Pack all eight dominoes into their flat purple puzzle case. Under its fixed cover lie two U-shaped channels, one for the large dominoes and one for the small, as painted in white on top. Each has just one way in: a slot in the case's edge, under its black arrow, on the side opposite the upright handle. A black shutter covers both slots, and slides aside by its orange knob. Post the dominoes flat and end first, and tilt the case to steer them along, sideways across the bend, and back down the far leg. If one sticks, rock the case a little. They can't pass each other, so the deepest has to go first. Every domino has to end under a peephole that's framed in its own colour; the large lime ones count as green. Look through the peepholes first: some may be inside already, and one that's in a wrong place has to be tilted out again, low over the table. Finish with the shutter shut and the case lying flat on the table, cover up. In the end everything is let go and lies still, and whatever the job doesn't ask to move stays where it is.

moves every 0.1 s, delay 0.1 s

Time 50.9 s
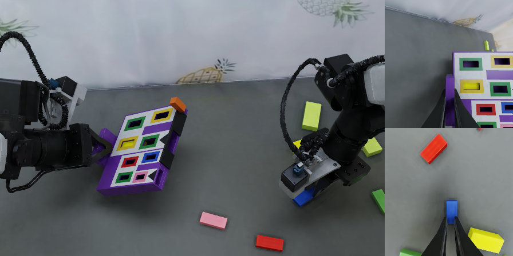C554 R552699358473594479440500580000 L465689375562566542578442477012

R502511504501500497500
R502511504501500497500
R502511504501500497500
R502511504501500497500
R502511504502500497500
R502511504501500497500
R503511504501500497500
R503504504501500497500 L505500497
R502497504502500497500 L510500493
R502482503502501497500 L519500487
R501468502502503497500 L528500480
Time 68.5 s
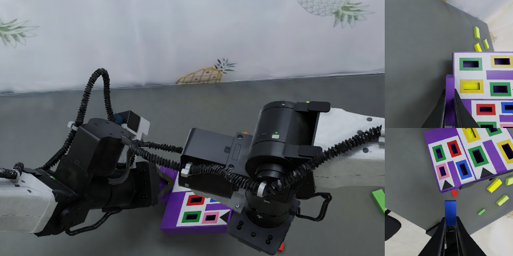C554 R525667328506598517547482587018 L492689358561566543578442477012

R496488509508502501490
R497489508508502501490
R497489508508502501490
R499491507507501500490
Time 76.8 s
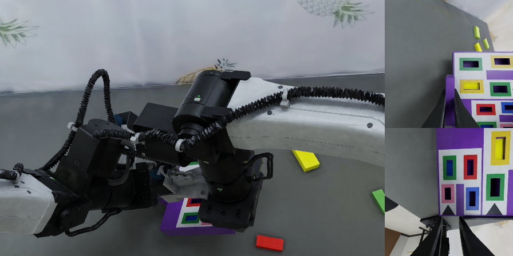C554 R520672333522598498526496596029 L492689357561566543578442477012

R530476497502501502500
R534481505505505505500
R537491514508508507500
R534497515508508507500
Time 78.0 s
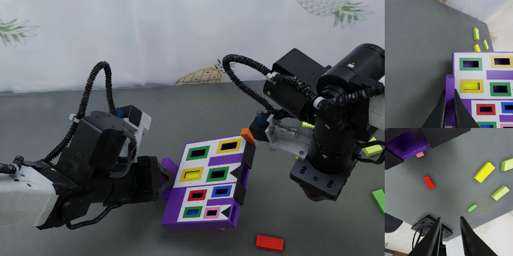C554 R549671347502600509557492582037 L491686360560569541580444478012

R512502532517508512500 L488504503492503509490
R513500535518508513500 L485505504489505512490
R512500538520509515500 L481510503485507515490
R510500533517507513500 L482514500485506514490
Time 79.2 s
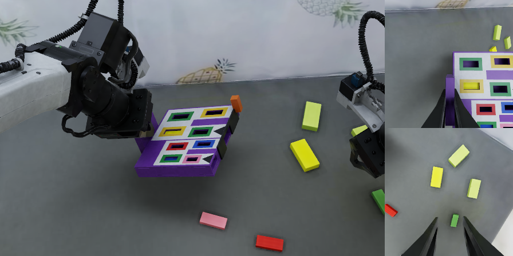C554 R572680367483592536586496551045 L482678377539591517591465480012

R513490539522507511500 L471518487478506519490
R514493541522508511500 L469517487478506520490
R515495543522508511500 L466517483476506522490
R516507541520508511500 L466515484475506522490
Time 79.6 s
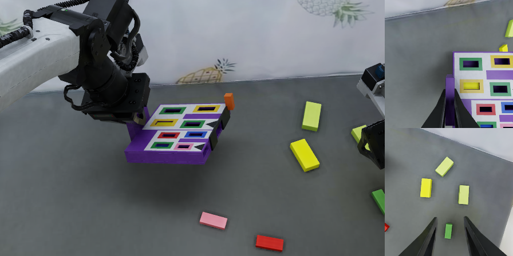C554 R577681373480586547591499541047 L479676381529595508594473479012

R516514538519508509500 L466515484475506522490
R506514532518504506500 L466515479475505520490
R501511528517502504500 L467515474475505519490
R499502526516501503500 L470516471477504517490
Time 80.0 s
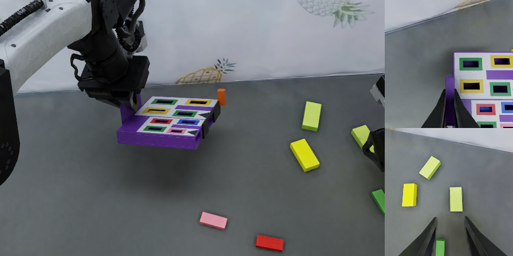C554 R581693377477583551593503536047 L475676387518598500596482478012

R499497524515501502500 L472516469478504515490
R500491521514501501500 L475516469482503511490
R500488518513502501500 L478517469485502508490
R499488516511501501500 L479519469489500504490
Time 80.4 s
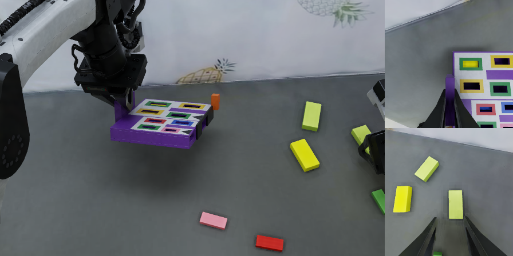C554 R581694379477580555593502536047 L473677387515599496596484478012

R499489514510501502500 L479521468492499500490
R499489513509501502500 L481517470497498494490
R499489513509501502500 L486509476504497488490
R499490513509501501500 L491506480508497484490
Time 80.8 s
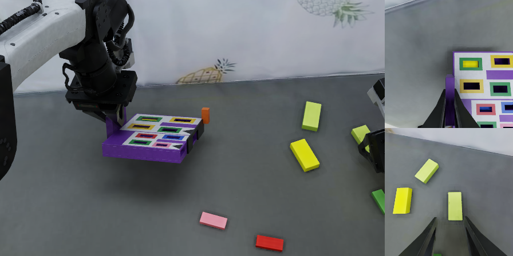C554 R581694380477580555593502536047 L468682382520598501596480481012

R499490513509501501500 L495508482510497482490
R499490513509501501500 L498512483510497481490
R499490512509502501500 L500514485510497480490
R499490512509502501500 L501514487511497479490
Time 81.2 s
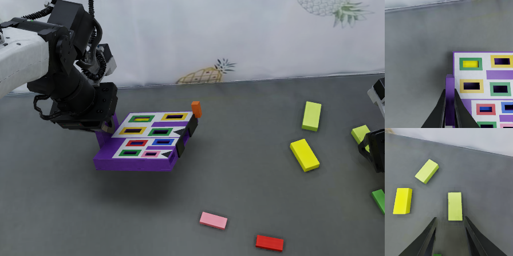C554 R581694380477579556594502535047 L465684379536592516593467482012

R499490511508501501500 L501512489512496479490
R500490512508501501500 L502510490512496479490
R500490512508501501500 L503508492512496479490
R499490512508500501500 L505505494508498484490
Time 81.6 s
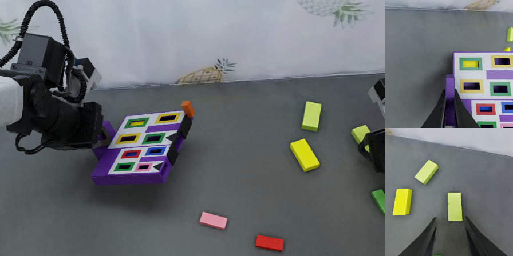C554 R581694380477579557594502535047 L464687377549582531587456480012

R499490511507500501500 L506504494507498485490
R499490511507500501500 L505503494507499485490
R500490511507501500500 L503506490506498486490
R500490511507501500500 L502506489504498487490
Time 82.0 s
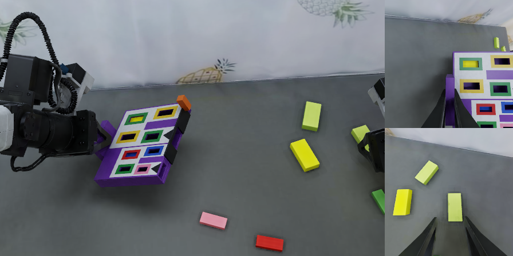C554 R581694380477579557594502535047 L464688378555574540584450478012

R500490511507501500500 L503504490503499489490
R500490511507501500500 L504502491502500490490
R500490511507501500500 L503502491500500492490
R500491510507501500500 L503503489499501494490
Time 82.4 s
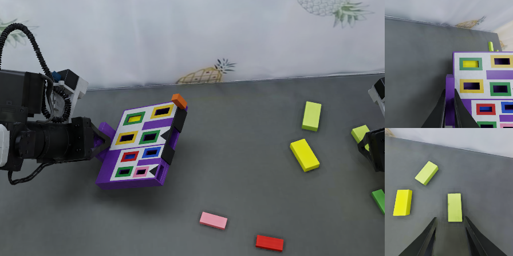C554 R581693381477578558594502534047 L464687378559567545581446476012

R501492508506500500500 L502505487497501495490
R500495505504500500500 L501507486496501496490
R500496503 L501508485495501496490
R499497502 L501508485495500496490
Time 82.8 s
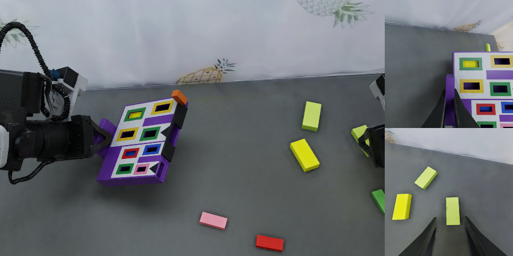C554 R581692382477576560594501534047 L465687379559566545580445475012

R499497502 L501508485495500496490
R499497502 L501508485495500496490
R499497502 L501508485495501497490
R499497502 L501508485496501497490
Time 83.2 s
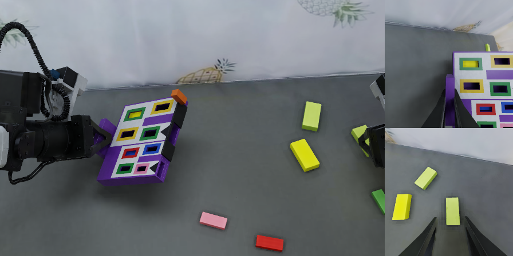C554 R581692382477576560594501534047 L465687378560566545580445476012

R499497502 L500507487496501497490
R499497502 L500506489497501497490
R500497501 L500505491497501498490
R500497502 L501505491497501498490
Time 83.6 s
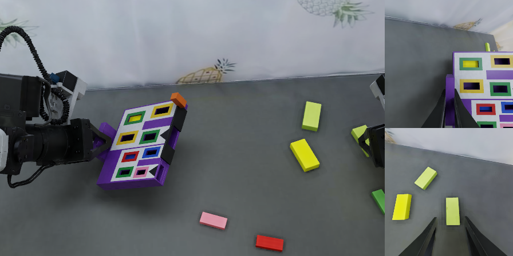C554 R581692382477576560594501534047 L465688377560566545579444476012

R499497502 L501505491497501498490
R499497502 L501505491497501498490
R499497502 L501505491497501498490
R499497501 L501505491497501498490
R499497501 L501505491497501498490
R499497502 L501504492497500498490
R499497502 L500503494
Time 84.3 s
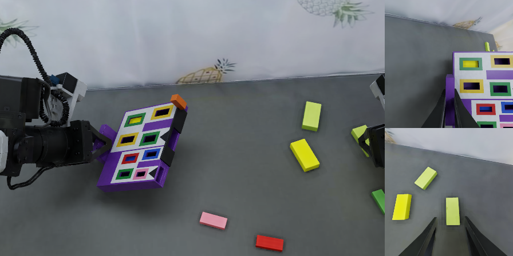C554 R581692382477576560594501534047 L465689376561566543578443476012

R499497502 L500501497
R500497501
R500497501
R499497501
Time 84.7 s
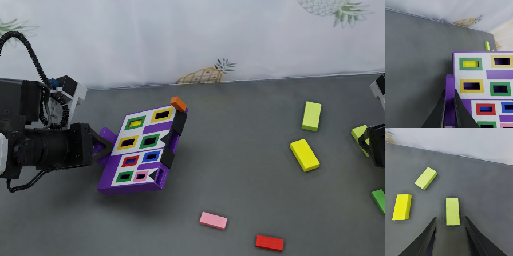C554 R581692383477576561594501534047 L465689375562566543578442477012

R498497501
R500502501
R501507501
R502513501
R502519501
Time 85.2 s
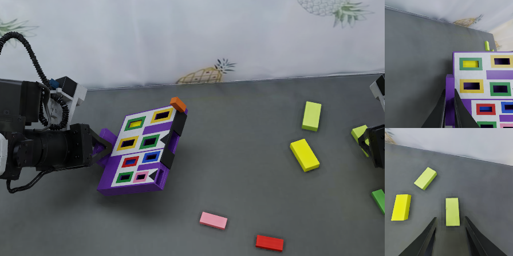C554 R581694382477576561594501534047 L465689375562566543578442478012

R503518501
R502514502
R501508504503498500500
R501506505503498499500
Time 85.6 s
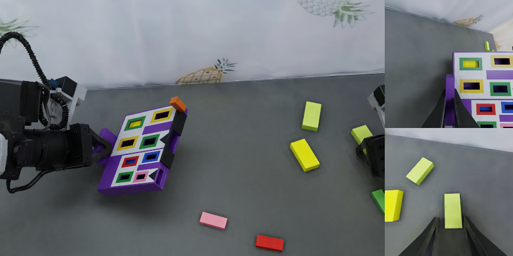C554 R582700382477577560594502533047 L465689375562566543578442478012

R501504504503498499460
R500502502502498499460
R500502500501498499474
R500502499501498499473
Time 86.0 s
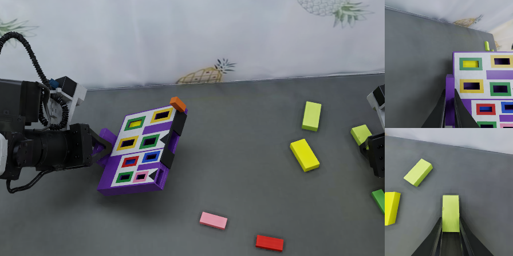C554 R582700383477575562594501533028 L465689375562566543578442478012

R500502499501498499473
R500502499
R500502499
R500502499
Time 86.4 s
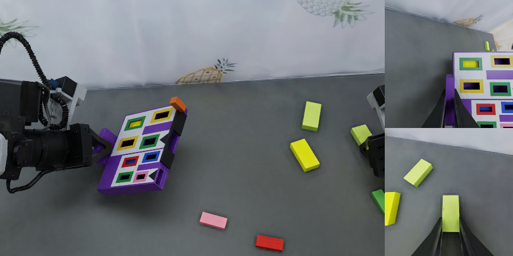C554 R582700383477575562594501534028 L465689375562566543578442478012

R500502499
R500496499
R500490499
R499475499
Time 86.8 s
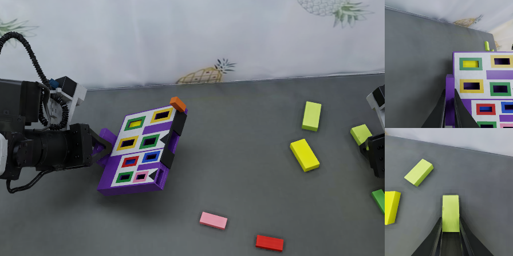C554 R582700383477575562594500535028 L465689375562566543578442478012

R498460498
R489442499500497498490
R480434497499494497490
R469448489496491496490
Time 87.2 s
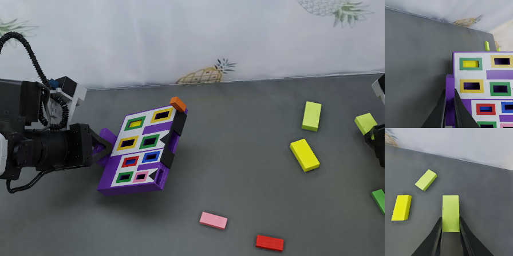C554 R580685384475572565593498538028 L465689375562566543578442478012

R465466480493491494490
R466480476491492493490
R467485477492493491490
R467481482495494490490
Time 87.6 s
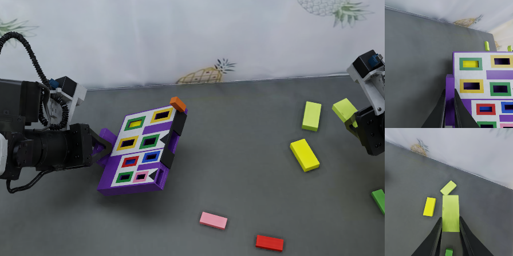C554 R564677379468577556584495554028 L465689375562566543578442478012

R466479484498494490490
R481481490499499493490
R483481491500500493490
R479480491500499492490
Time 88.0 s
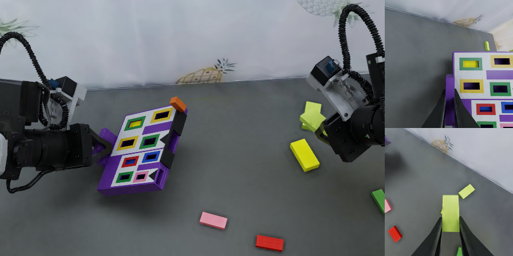C554 R554675374468580551577491563028 L465689375562566543578442478012

R468476489501495492490
R479479493501498494490
R482483494500499493490
R480486492499498491490
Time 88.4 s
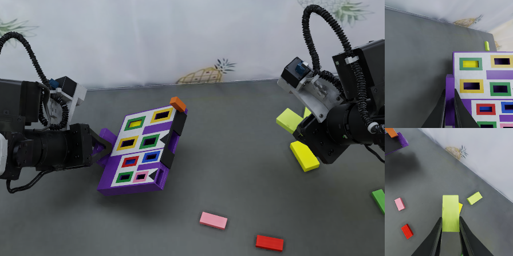C554 R545671372466580549571488570028 L465689375562566543578442478012

R469484489499495490490
R480485493500498492490
R482486493500499492490
R479486492499498491490
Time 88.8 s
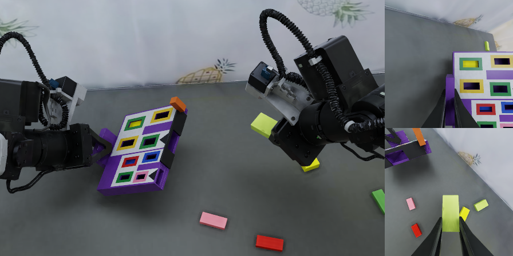C554 R534668368465582545562484577028 L465689375562566543578442478012

R469484489499495490490
R466482490500495491490
R468483490501496491490
R476486492501497491490
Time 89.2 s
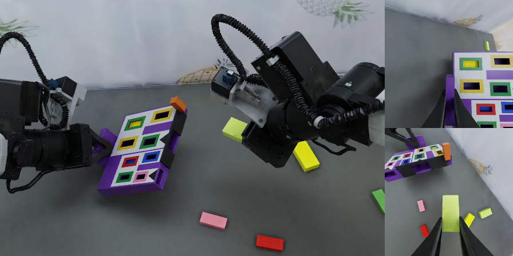C554 R520665364465585539550482584028 L465689375562566543578442478012

R479489495501500492490
R484492498501502493490
R485493499501503494490
R492493500501504495490
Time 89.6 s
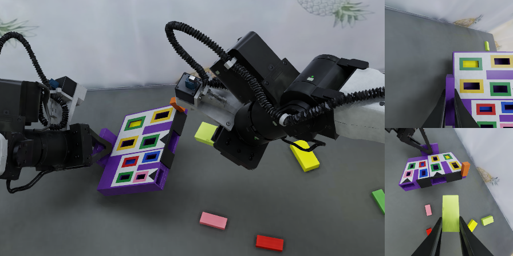C554 R510665362466587537544480587028 L465689375562566543578442478012

R494492501502505496490
R495492502502505496490
R494492502502505496490
R495493503502505497490
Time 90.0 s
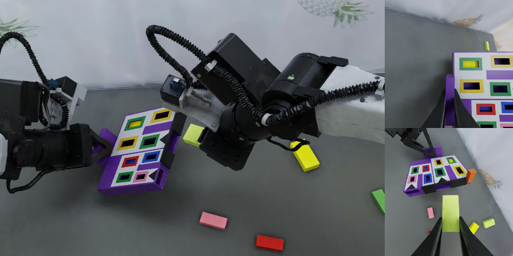C554 R507665362467587536544480587028 L465689375562566543578442478012

R497493502502505497490
R497493502502505497490
R495492503503504497490
R496492503503504497490
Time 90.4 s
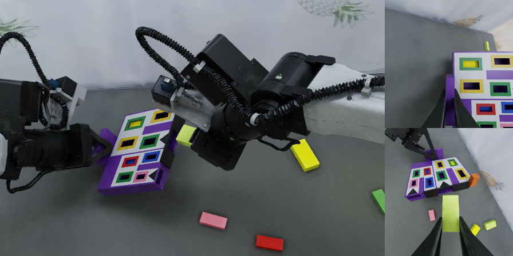C554 R505665362468587536544480587028 L465689375562566543578442478012

R499492502503504497490
R502491502503505498490
R503490502503505498490
R503490502503505498490
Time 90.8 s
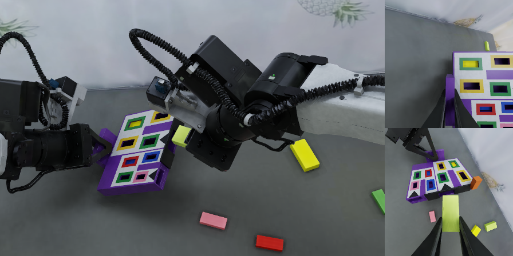C554 R504666362468588536544480587028 L465689375562566543578442478012

R503490502503504498490
R503490502503504498490
R503490502503504498490
R503490502503504498490
R502490502503504497490
R502490502503504498490
R502492502502504498490
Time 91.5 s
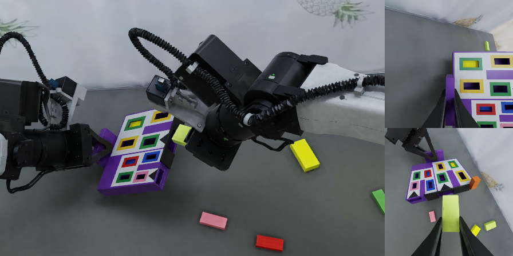C554 R503664363468587537545479587028 L465689375562566543578442478012

R504496501501503497490
R504496501501503497490
R504496501501503497490
R504496501502503498490
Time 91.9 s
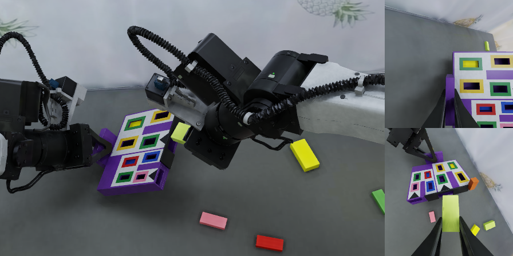C554 R504664363468587537545479587028 L465689375562566543578442478012

R504496501502503498490
R503496501502503498490
R503496501501503498490
R503496501501503498490
R503496501501503498490
R503496501501503498490
R503496501501503498490
R503496501501502498490
R502498500
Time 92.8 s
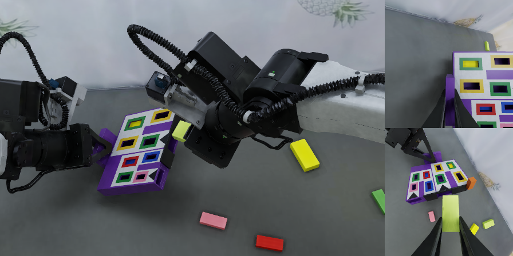C554 R504663363470587539547478586028 L465689375562566543578442478012

hold
hold
hold
hold
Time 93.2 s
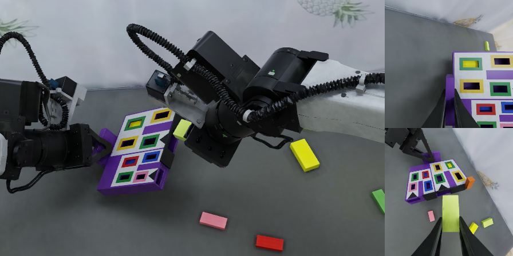C554 R504663363471587539547478585028 L465689375562566543578442478012

R496502500
R492504501500499499490
R493509501499499498490
R495512501498499497490
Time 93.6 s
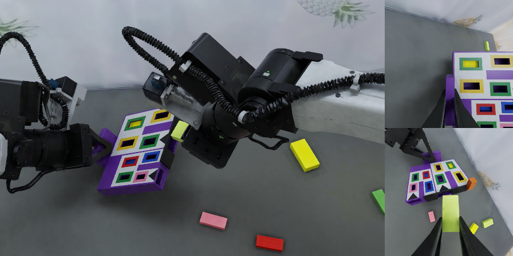C554 R503665363472588538546477586027 L465689375562566543578442478012

R498514501498500497490
R499513501498500497490
R499513501498500497490
R499514501498500497490
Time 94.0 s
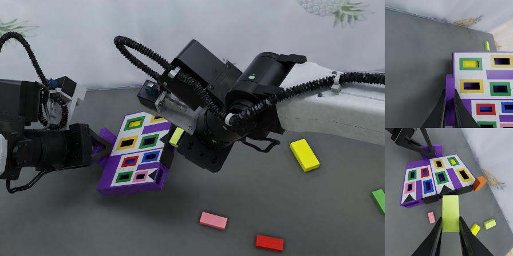C554 R503669363475590536545477586027 L465689375562566543578442478012

R497512495498501497490
R496510489498502497490
R495509485497503495490
R495508483496503494490 L502499500
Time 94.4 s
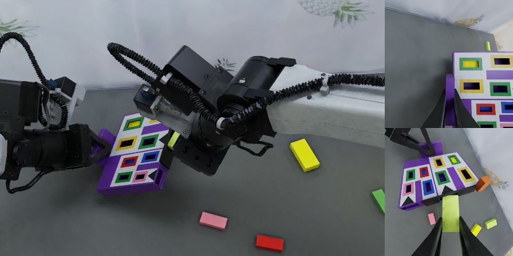C554 R501670362479590538547475585028 L464689375561566543579442478012

R497507487493504489490 L502499500
R497506488490504487490 L501498500
R495506489486501484490
R495506488483499484490 L502499500
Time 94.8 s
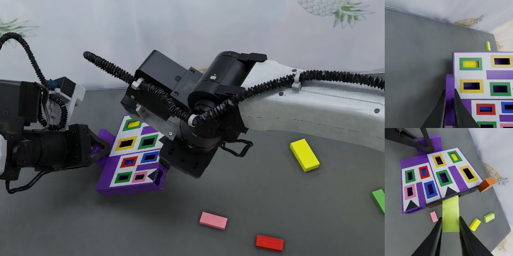C554 R499670362494594534548473583027 L464689375561566543579442478012

R497506491482492489490 L502499500
R498506492482486494490 L502499500
R499506495482484499490 L502498500
R497507497483483501490 L502499500
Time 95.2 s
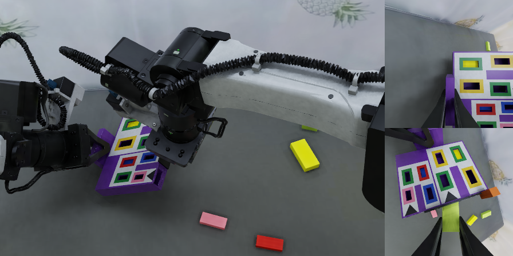C554 R497670364500597526542477588027 L464689375561566543578442478012

R496507497485485502490
R496507498487487502490
R496506499489489502490
R496506501490490502490
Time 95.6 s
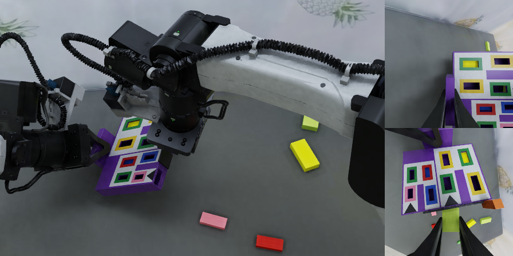C554 R496670365497598517533485593027 L464689375561566543578442478012

R497505500491491502490
R499504501492492502490
R500503501492493502490
R500503500493494501490
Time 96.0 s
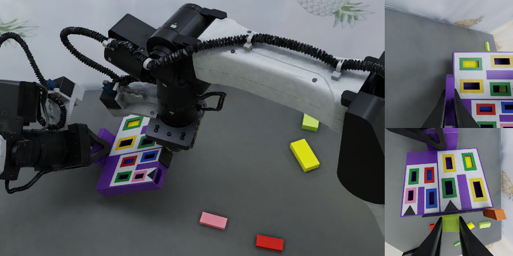C554 R495671367496599512527489596027 L464689375561566543578441478012

R501503499494496501490
R501503498495497501490
R501503498495497502490
R501503498495497502490
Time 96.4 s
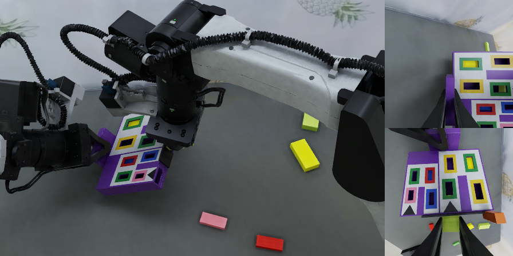C554 R495671367496599512526490596027 L464689375562566543578441478012

R501503498495497502490
R501503498496498502490
R501503498496498502490
R501503498496498502490
R501503498496498502490
R501503498496498502490
R501503498496498502490
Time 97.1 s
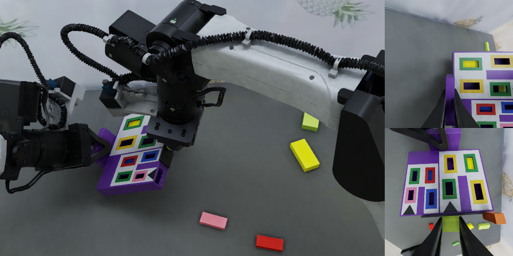C554 R495671367495599511526491596028 L465689375562566543578441478012

R501503498496498501490
R501503497497498501490
R501503497
R501502498
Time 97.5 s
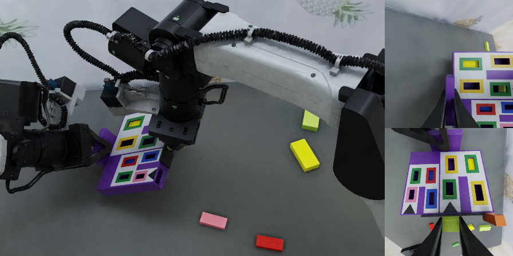C554 R495671367494599509524493597028 L465689375562566543578441478012

R501503497
R501503497
R502503497
R502503497
R502503497
R502503497
R502503497
R502503497
R502503497
R502502498
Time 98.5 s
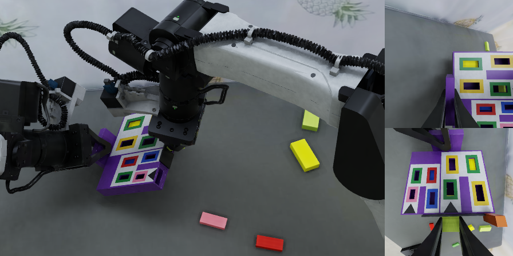C554 R495672366494600508524494597028 L465689375562566543578441478012

R502501499
hold
hold
R501500500500500499514 L500499502
R501500501500500499513 L500499502
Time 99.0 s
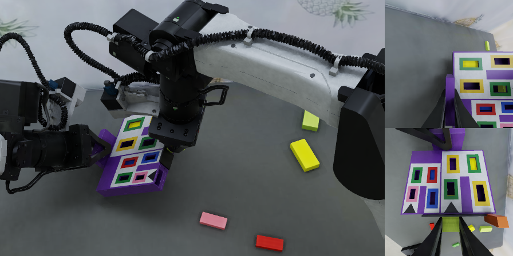C554 R495672366494600507524494597034 L465689375562566543578441478012

R501500501500500499512
R501500502 L500499502
R501500502 L500499502
R501500503
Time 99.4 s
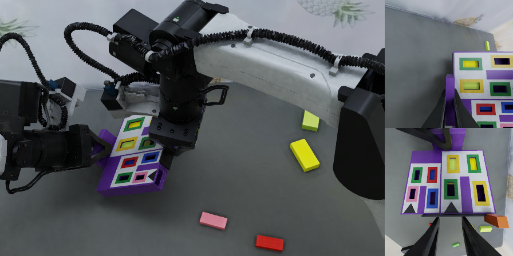C554 R495672366494600507524494597039 L465689375562566543578441478012

R506495501 L500499501
R511491500 L500499502
R522484495500500501500
R533476490501500503500 L500499501
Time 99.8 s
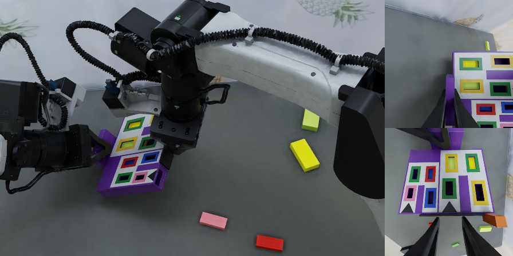C554 R500673366497600505524496597039 L465689375562566543578441478012

R529472490502500505500
R524473487505499512500
R522485481506498517500
R523497477505498518500
